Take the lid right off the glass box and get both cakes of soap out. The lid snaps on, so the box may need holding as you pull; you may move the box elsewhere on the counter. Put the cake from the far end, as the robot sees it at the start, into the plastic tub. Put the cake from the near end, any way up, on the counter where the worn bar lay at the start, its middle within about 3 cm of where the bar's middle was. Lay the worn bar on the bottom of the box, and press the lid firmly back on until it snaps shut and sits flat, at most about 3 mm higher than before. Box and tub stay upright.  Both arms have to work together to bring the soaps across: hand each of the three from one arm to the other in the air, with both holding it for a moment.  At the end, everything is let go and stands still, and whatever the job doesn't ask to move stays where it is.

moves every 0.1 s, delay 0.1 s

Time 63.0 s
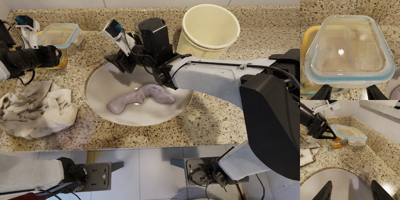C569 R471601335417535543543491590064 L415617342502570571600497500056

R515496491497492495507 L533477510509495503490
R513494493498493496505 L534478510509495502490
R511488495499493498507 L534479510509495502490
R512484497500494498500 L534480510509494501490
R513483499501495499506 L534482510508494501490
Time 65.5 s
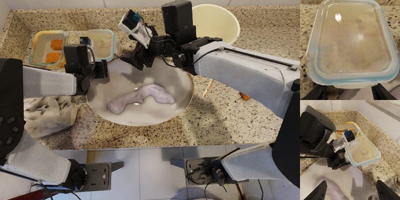C569 R483597333415543532532491594079 L447639343498570572600500503078

L499452491496498500500
L498456498496498500500
L493457504494499500500
L488461503490499500500
L490469500491499500500
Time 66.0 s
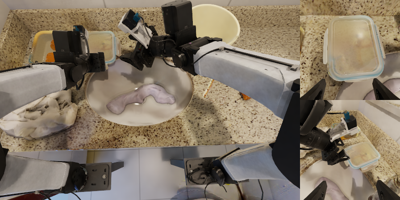C569 R483597333415543532532491594079 L447624343498574567600500504078

L479476504492500500500
L473486506491501500500
L464490514491502499500
L463495519491502499500
L466501517490504499500
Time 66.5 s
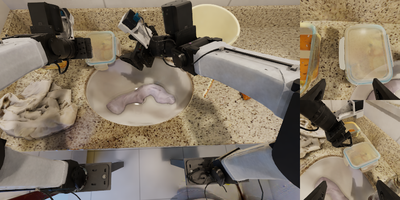C569 R483597333415543532532491594079 L434618349496579561600500508078

L468501516489505499500
L468499517490505499500
L467498517491504499500
L467499516490504499500
L468500514490504499500
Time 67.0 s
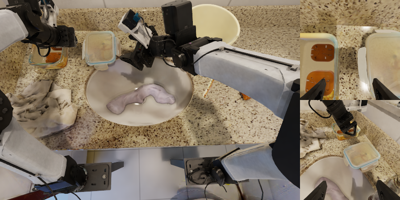C569 R483597333415543532532491594079 L419619358496586551600500507078

L479500508492504499500
L485500502493504499500
L488499501493504498500
L486497506495503498500
L484498506495502498500
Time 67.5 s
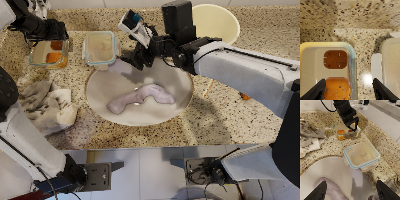C569 R483597333415543532532491594079 L410619364497589545600501505078

L486500502495502498500
L489499502495502498500
L492499501496502498500
L495498500497502499500
L496498499498502499500
